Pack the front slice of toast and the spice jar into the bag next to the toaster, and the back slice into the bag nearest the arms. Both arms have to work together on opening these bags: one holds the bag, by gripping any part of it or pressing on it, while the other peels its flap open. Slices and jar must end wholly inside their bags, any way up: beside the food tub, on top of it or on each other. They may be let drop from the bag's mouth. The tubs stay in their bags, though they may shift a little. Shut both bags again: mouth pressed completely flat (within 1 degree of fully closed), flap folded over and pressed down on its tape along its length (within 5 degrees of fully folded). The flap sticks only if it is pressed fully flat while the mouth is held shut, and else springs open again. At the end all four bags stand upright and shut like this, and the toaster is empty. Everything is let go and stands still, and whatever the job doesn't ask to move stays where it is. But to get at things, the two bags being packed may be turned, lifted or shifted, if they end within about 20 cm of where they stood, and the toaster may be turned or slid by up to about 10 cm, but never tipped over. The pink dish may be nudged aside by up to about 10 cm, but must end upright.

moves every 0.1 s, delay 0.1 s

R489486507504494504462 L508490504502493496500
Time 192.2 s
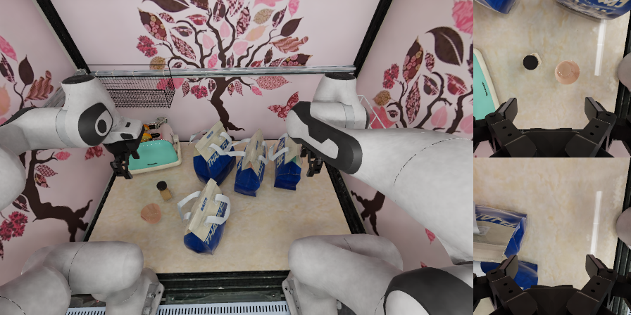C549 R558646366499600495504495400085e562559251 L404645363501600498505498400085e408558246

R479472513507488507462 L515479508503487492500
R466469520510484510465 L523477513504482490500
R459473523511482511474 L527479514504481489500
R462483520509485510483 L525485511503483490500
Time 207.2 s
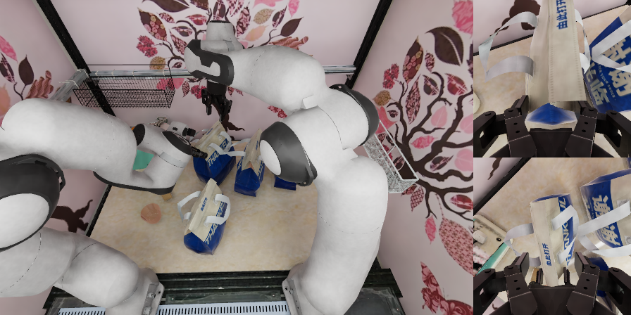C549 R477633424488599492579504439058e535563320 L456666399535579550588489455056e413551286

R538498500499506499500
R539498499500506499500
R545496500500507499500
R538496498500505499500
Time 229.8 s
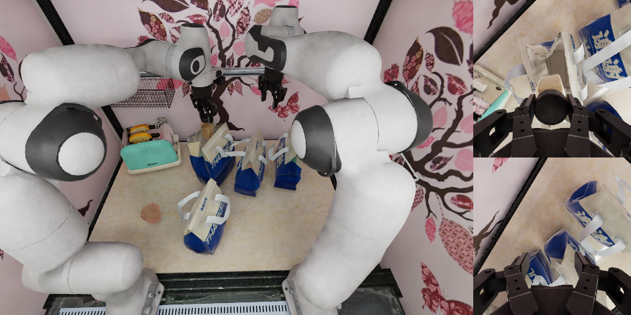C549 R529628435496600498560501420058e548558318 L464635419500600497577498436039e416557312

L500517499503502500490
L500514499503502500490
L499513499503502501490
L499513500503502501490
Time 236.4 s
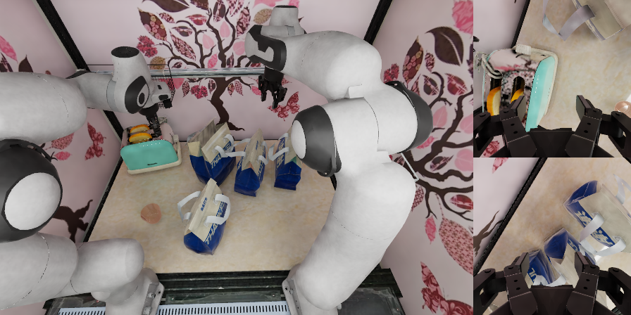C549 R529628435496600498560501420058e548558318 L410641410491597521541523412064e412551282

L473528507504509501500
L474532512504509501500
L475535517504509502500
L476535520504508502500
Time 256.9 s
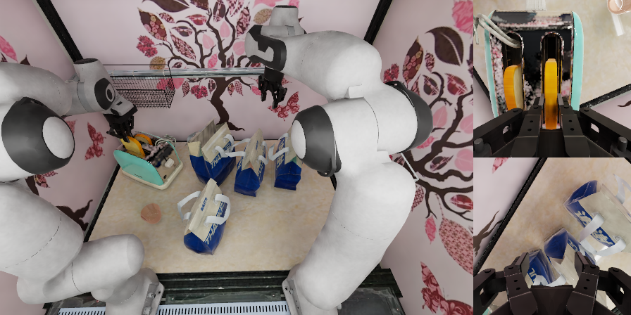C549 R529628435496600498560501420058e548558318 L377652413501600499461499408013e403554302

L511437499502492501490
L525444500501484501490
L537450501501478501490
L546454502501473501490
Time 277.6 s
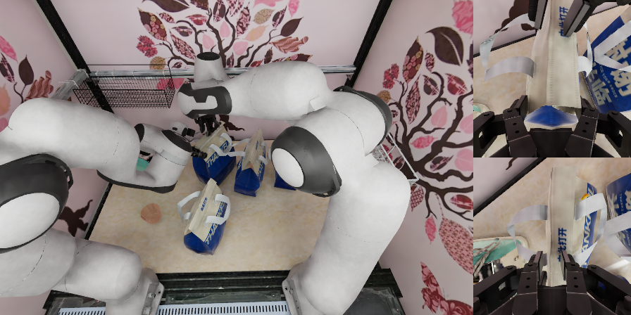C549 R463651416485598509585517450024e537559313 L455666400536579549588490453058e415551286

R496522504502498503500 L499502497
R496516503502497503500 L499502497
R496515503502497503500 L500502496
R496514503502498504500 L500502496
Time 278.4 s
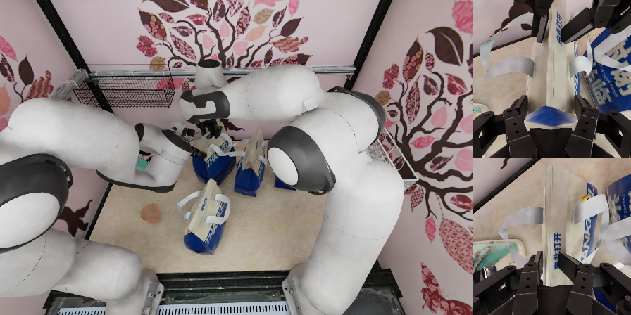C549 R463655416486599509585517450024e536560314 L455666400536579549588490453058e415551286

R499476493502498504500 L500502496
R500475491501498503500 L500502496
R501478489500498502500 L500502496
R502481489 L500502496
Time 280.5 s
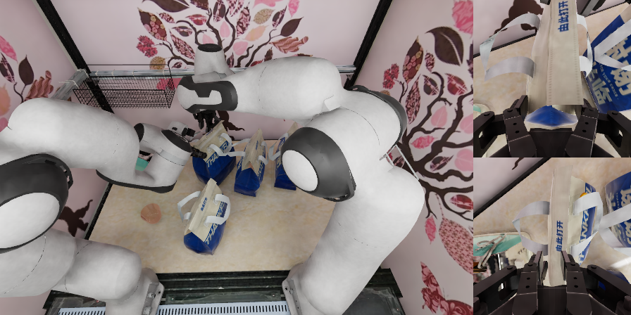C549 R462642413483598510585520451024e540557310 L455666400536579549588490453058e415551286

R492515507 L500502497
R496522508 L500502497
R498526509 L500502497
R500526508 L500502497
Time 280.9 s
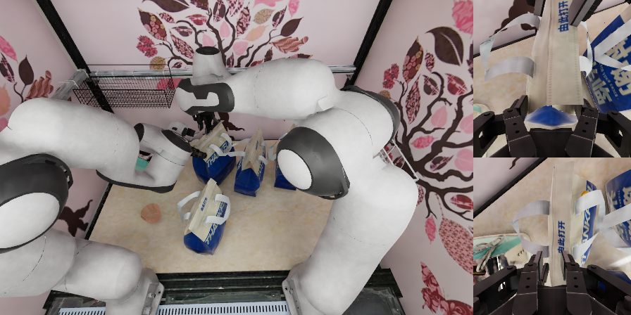C549 R462646414484598509585518450024e538558312 L455666400536579549587490453058e415551286

R502525507 L500502497
R501522505502500502500 L500502497
R499521503502500503500 L500502497
R497519503502499503500 L500502497
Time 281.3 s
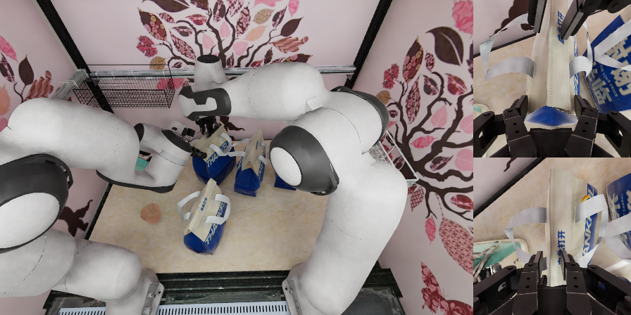C549 R462652416485598509584517449024e536560314 L455666400536579549587490453058e415551286

R495520503502499503500 L500502497
R495519503502499503500 L500502497
R495519503502499503500 L500502496
R495517503502499503500 L501502496
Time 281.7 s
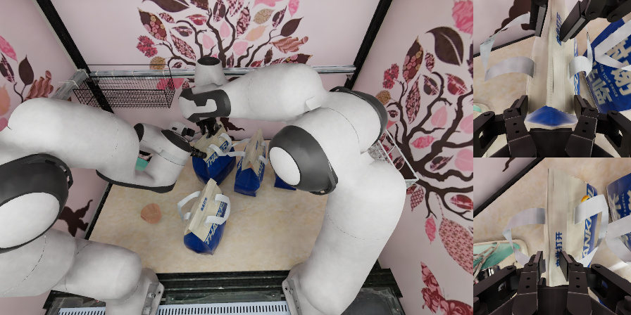C549 R463654416486599509584517449024e536560315 L455666400536579549588490453057e415551286

R494514504502499503500 L501502496
R496496499502499504500 L501502496
R497482496502499504500 L501502496
R498472493502499504500 L501502496
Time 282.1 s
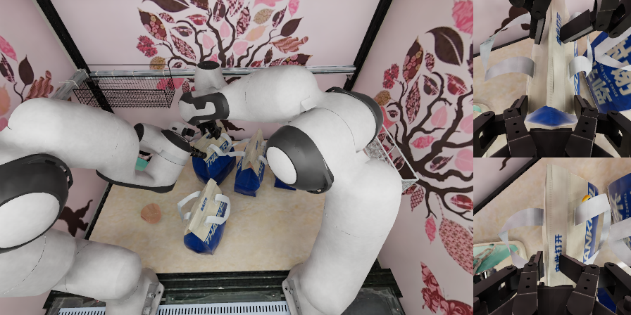C549 R462656416486599509584517449024e535560315 L455666400536579549588490453057e415551286

R498473493502499504500 L501502496
R500473490501499503500 L501502496
R501477489 L501502496
R503480489 L501502497
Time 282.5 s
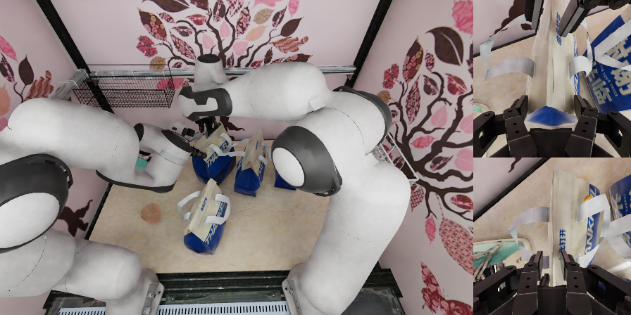C549 R462649416483598511584520449024e537559313 L455666400536580549588490453057e415551286

R503482490 L501502497
R503485491 L501502496
R503486491 L501502497
R503487491 L501502497
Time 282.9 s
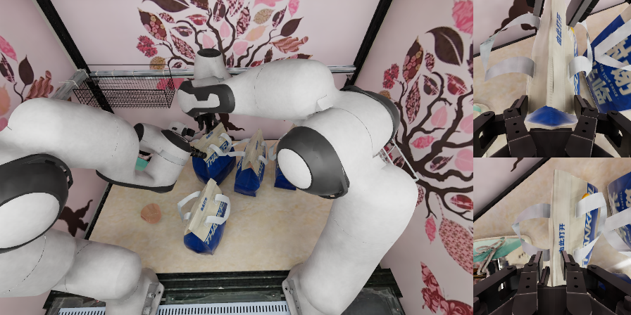C549 R462645414483598510584520450024e539558311 L455666400536580549587490453057e415551286

R503487491 L501502497
R503487492 L501502497
R503490493 L501502497
R503493493 L501502497
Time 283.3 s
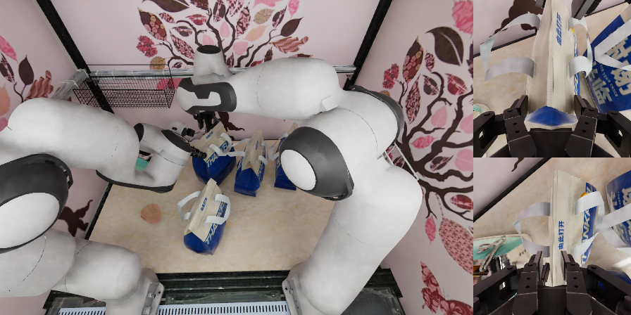C549 R462642414483598510584520450024e540557310 L455666400536580549587490453057e415551286

R503495494 L501502497
R503496494 L501502497
R502497494 L501502497
R502497494 L501502497
R502497494 L501502497
R503496495 L501502497
R503497495 L501502497
R503497495 L501502497
R503497495 L501502497
R503498495 L501502497
R503498495 L501502497
R503498495 L501502497
R503498495 L501502497
R503498495 L501502497
R502498495 L501502497
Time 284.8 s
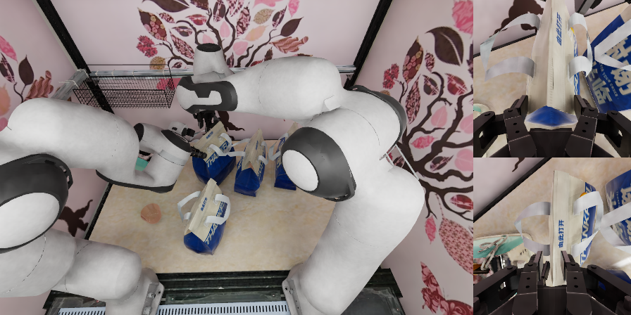C549 R462641413483598510584520450024e540557310 L455666400536580549587490453057e415551286

R502499495 L501502497
R502501496 L501502497
R501502497 L501502497
R501502497 L501502497
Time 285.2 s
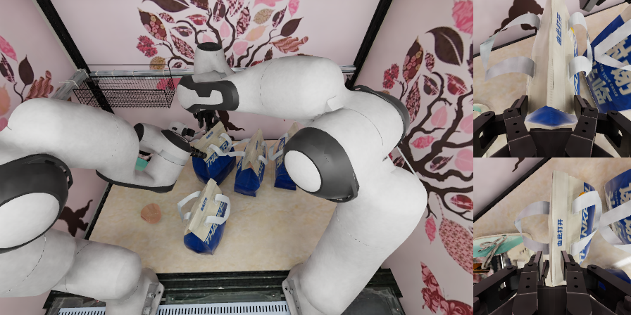C549 R463640413482598510584520450024e541557309 L455666400536580549587490453057e415551286

R500502498 L501502497
R500501498 L501502497
R500501498 L501502497
R500501498 L501502497
R500501498500500500540 L501502497499499499515
R500501498500500500540 L501502497499499499515
R500501498500500500540 L501502497499499499515
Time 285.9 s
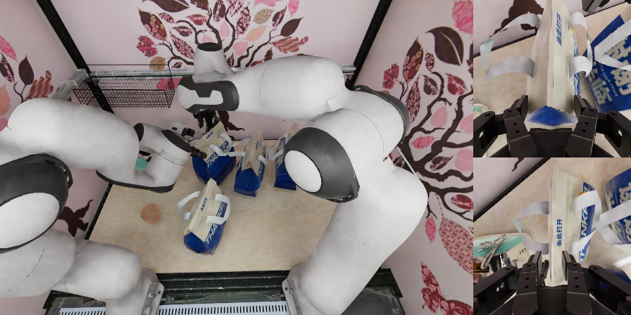C549 R463640412483598510584520449035e541557309 L454667400536580549587490453063e415551286

R500501498500500500540 L501500498499499499509
R500501498500500500540 L504494503
R500501498500500500533 L505491505
R500501499500500500524 L505491506
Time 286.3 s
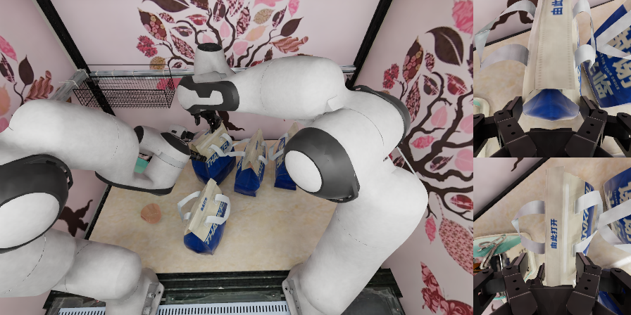C549 R463641412483598510584520449069e541557309 L454669398535581547587490452072e415551286

R500500500500500500516 L505491506
R499500500501500500507 L505491506
L505491506
L505491506
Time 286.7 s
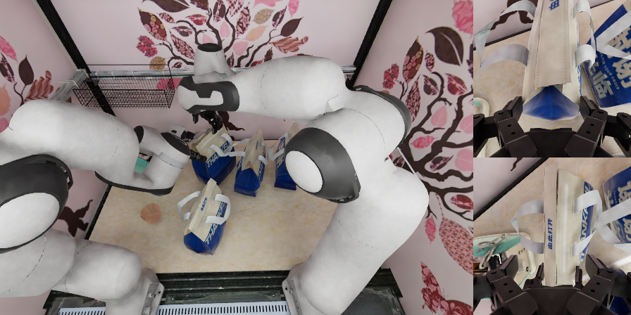C549 R463641412483598510584520449085e541557309 L454669398535581547587490452072e415551286

L505491506
L505491506
L504492505
R499500502 L502495503
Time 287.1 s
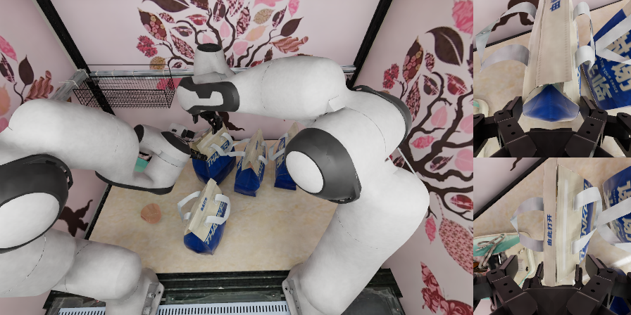C549 R463641412483598510584520449085e541556309 L454668399536580548588489453072e415551286

R499500502 L501497501
R499500502 L496485494501499504500
L490472488500498508500
L485462482501496510500
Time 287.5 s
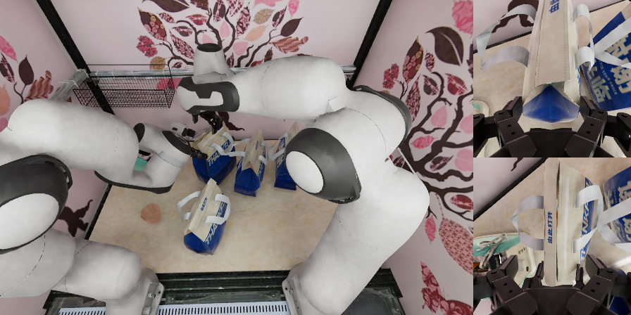C549 R463641412483598511584520450085e541556309 L455665400534582547588491453072e416551282

R503495491495498501500 L482455479501494512500
R505490480491495501500 L480453476501494513500
R507485471487494502500 L480454478500494514500
R508485460484491503500 L483456477500493515500
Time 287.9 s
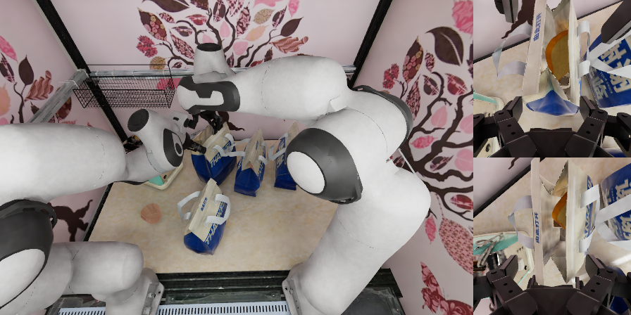C549 R463640409484598508584518450085e542556308 L453653397525584548590499456072e418553268

R509486454482490504500 L487458476500493516500
R509489457483490504500 L491464478501494514500
R510493455482490505500 L498471473501494514500
R510497452482490505500 L503478467501494515500
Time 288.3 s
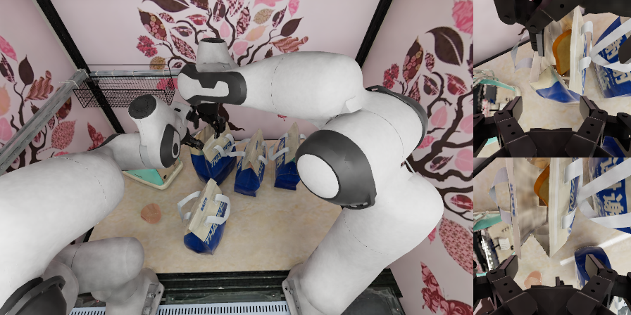C549 R466637398483598493587511452085e545555305 L451642391510587548591511461072e427560250

R509498453483490505500 L506485466501494514500
R509500454483490506500 L509489462501494514500
R508502455483490506500 L510492460501494514500
R508503456483490506500 L511494458501495514500
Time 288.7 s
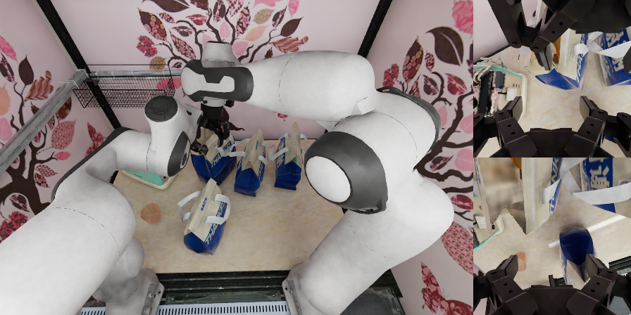C549 R470638384483595475590505458085e547554303 L455638379493588547591525466072e433570235

R507507459483490506500 L513494456501495514500
R505511461482490507500 L516494454502496513500
R504514464482490507500 L517494454502496513500
R503520468482490507500 L518494453502496513500
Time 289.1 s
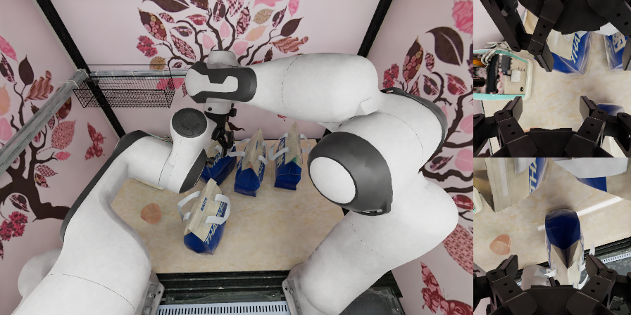C549 R473641374485591462593500463085e548553303 L459638367480587546588536470072e435579225

R502525473482490507500 L518495454501496513500
R500529477482490507500 L518495454501496513500
R497521485486493507500 L519496455501496513500
R495512492490495506500 L520496455500497513500
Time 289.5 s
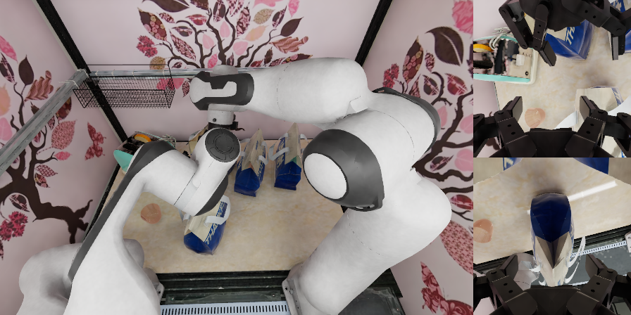C549 R476650366487584447596496471085e547554305 L465637352464582544583549475072e433589217

R493502497493496506500 L520497456500497512500
R492495498495497506500 L521501456500497513500e502520489
R492492499495497506500 L520505459500497512500
R492492500495497506500 L518507463500497512500
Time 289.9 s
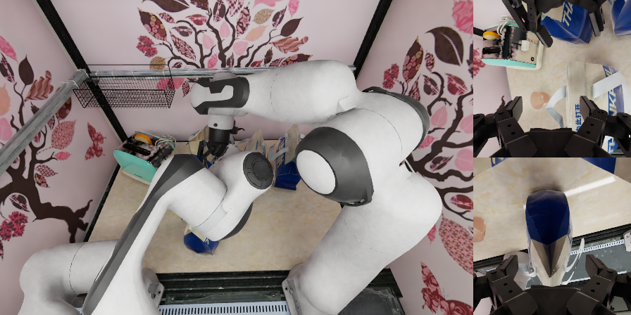C549 R476653365488583445596496472085e545555307 L469637340453578542578559478072e433594213

R492492500496497506500 L513505474500498508500
R492492500496498506500 L511508481499499507500
R492492500496498506500 L509510486499499506500
R492492500496498506500 L508512488498499506500
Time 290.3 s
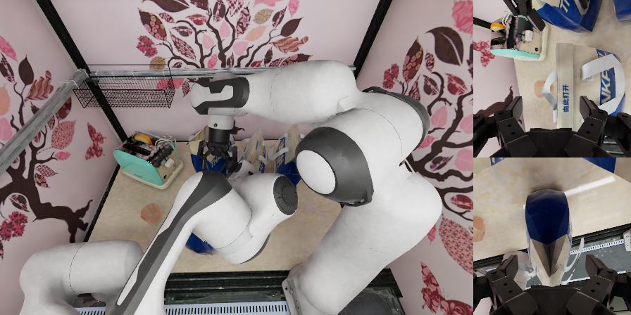C549 R476653365488583445596496472085e545555307 L472640332445572541572566481072e434598211

R492492500496498506500 L508512490498499505500
R492492500496498506500 L508510492498499504500
R494494501496498505500 L508509493498499503500
R496496502497498503500 L508508493498500503500
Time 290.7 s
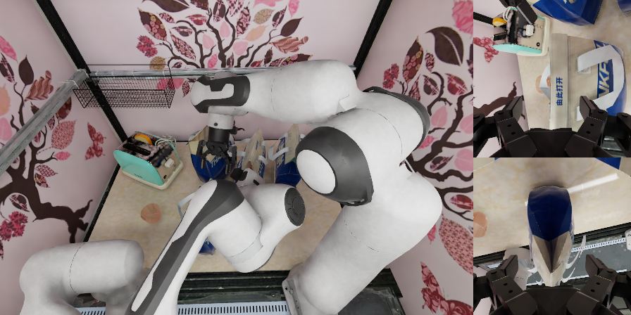C549 R475651364485581443596499473085e545555307 L473644329440569540569570483072e435599211

R497500503 L508508493498500503500
R497502502 L508508493498500503500
R497502502 L508507494
R497502502 L507504496
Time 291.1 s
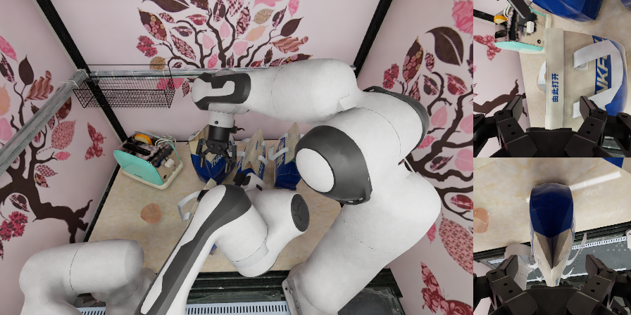C549 R475650364484580442596499473085e545555307 L474645328437567539567572483072e436600211

R497502502 L506503498
R498502502 L506502498
R498502501 L506501498
R498502501 L506501498
R498502501 L506501498
R498502501 L506502499
R498502502 L505502499
R498502502 L505502499
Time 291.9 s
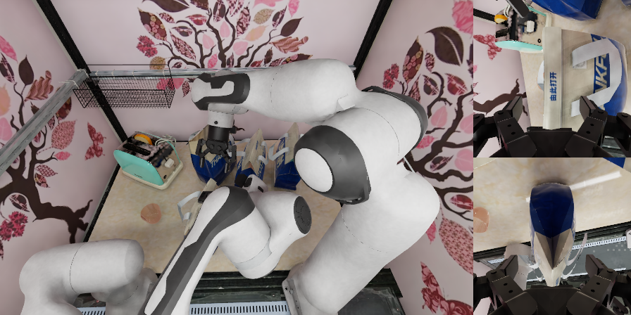C549 R475650364485580442596499474085e545555308 L474646327437567539566573483072e436600212

R499501502 L504502498
L504502498
L504502498
L504502498
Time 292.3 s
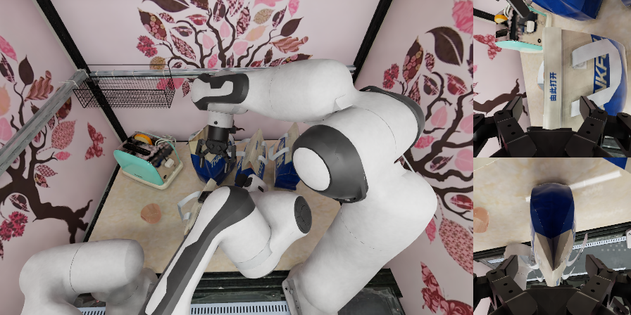C549 R475651365485580442597499474085e544556308 L475646327437566539566573483072e437600212

L504502499
L504502499
L503503499
L503503499
L503503499
L503503499
L502503499
L502503499
L502502499
L502502499
L502502499
L502502500
R498509493500499500485 L496509504498499499475
R497518486500498500485 L491516508498498499475
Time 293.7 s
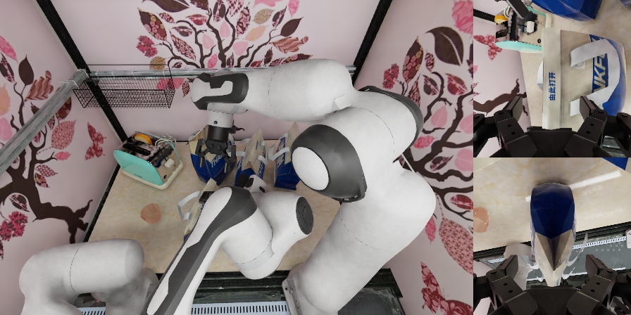C549 R474651365485580441597499474082e544556308 L475646327436566539566573483069e437600212

R496525481501498500488 L487520511498498499478
R496529480 L485521512498498499487
R497526484502499501500 L488518511
R498522486 L489516510
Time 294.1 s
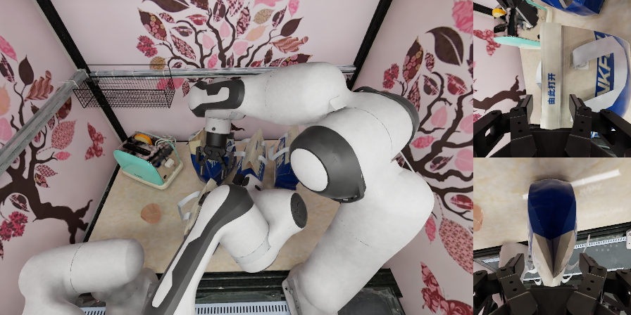C549 R473657360487579440597498477070e543556309 L471650329434566535566574485047e439600212

R498518489 L491515510
R498516490 L492514509500502498500
R498514492503501500500 L493513508500503498500
R498513492503501500500 L496510506500503498500
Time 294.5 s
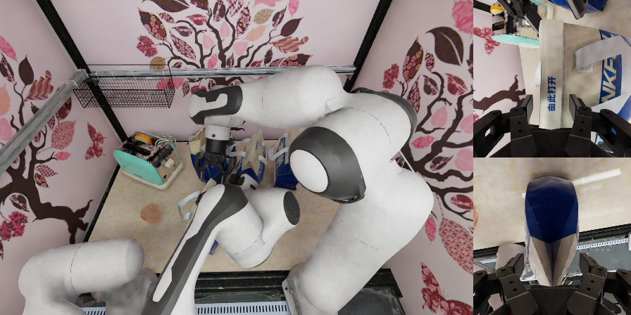C549 R473660357487578439597499477070e543556308 L469653331434566535566574485047e439601212

R498513492503501500500 L498507505500503498500
R498513492503501500500 L499506504500503498500
R498513492503501500500 L499505503500503498500
R498511493503501501500 L499505503500503498500
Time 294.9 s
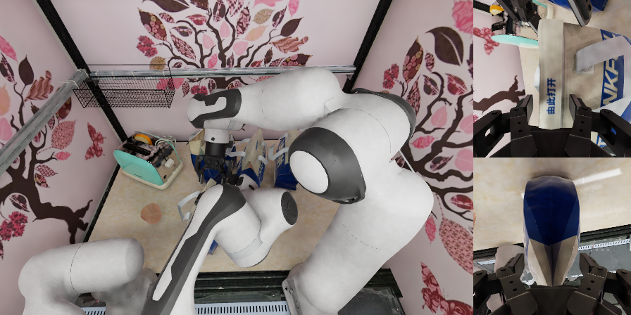C549 R473662356487578439597499477070e542556308 L468653331434566535566574485047e440601212

R498509495503501501500 L499505503500503498500
R499507496503501501500 L499505503500503498500
R499506497503501500500 L499505503500503498500
R500506498503501500500 L498505502
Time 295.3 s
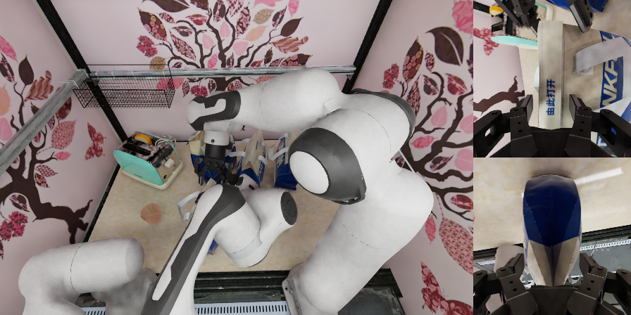C549 R472663355487578439597499477070e542556308 L468654332435567536567573485047e439601212

R500506498503501500500 L499503500
R500506498503501500500
R500506498503501500500
R500506498503501500500
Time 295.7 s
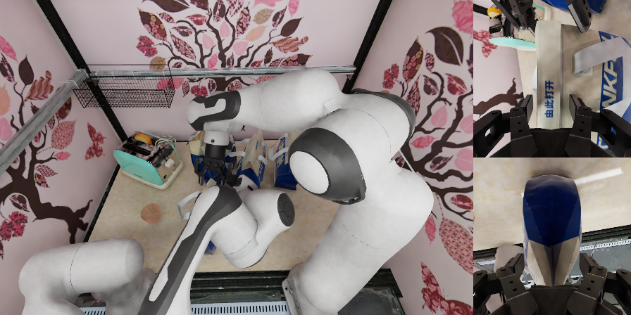C549 R472663355487579440597499477070e542556308 L468654332436567537567573484047e438601212

R500505497
R501502497
R501499498
R502497499
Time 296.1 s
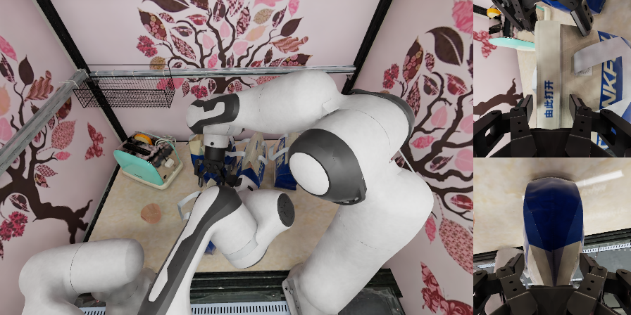C549 R472666355487580441597499477070e542556308 L468655332436567537567573484047e438601212

R502496500
R501497500
R501497500
R501498500
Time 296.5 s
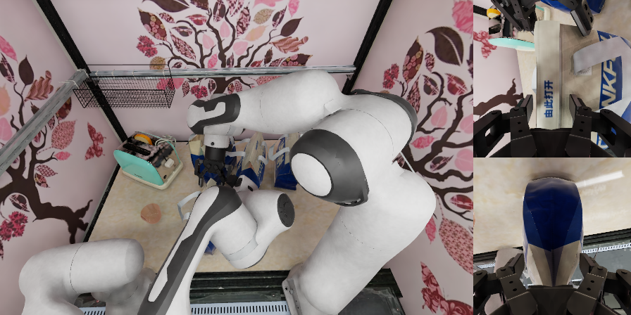C549 R472665355486580441597500477070e543556307 L468654332436567537567572484047e438601212

R501498500
R500498500
R500498500
R500498500
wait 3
R501499500500500500460 L499500500500500500469
R501499500500500500460 L499500500500500500469
R501499500500500500460 L500500500500500500473
R500499500500500500460 L499501500500499500482
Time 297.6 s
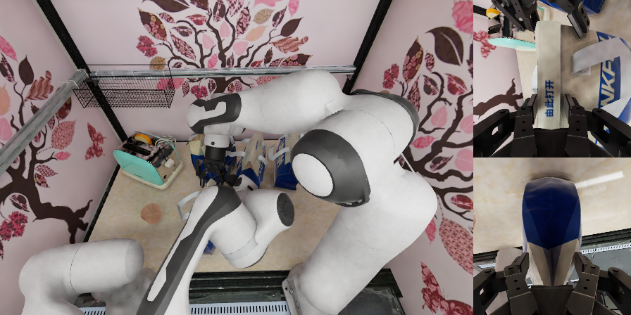C549 R472665355486580442597500476053e543556307 L468654332437568537568572483028e438600212

R500499500500500500460 L498502500500499501488
R500499500500500500460 L497501500500499501488
R500499500500500500460 L498500500498499493488
L498499500496499485490
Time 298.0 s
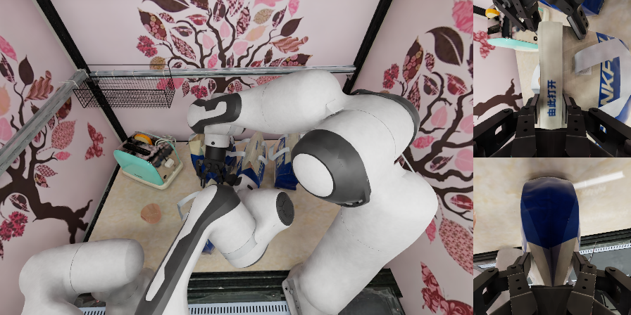C549 R472665355486580442597500476053e543555307 L468654332437569537568571483028e437600212

L499498500494499478490
L499498500493499474490
L498497500493499473490
L498498500493499472490
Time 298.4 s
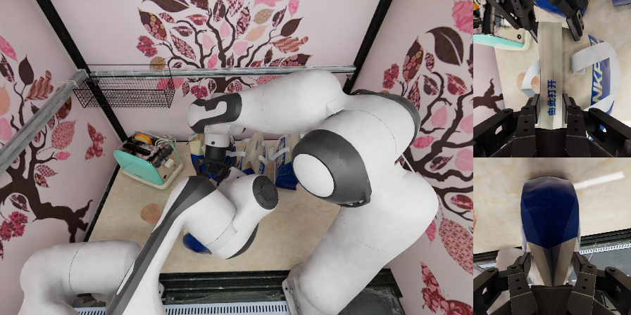C549 R472664355486580442597500476053e543555307 L469653332456584531583551479027e431596211

L498498500494499473490
L498498501494499473490
L499498501494499473490
R500500500499500499460 L500497501494500472490
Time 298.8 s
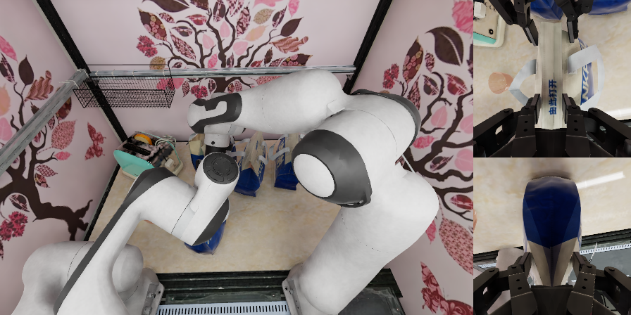C549 R472664355486580442597500476052e543555307 L468652332478594525593528477028e423593211

R500500500499500499460 L500498500496499480490
R500500500499500499460 L500499500499499488490
L500500500501499495490
L501500500
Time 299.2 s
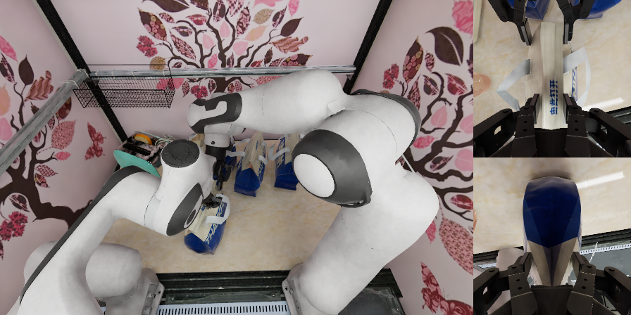C549 R472664355486580442597500476052e543555307 L468652332498598520597508475030e416590211

hold
hold
L501500500501499499528
L501500500501499499528
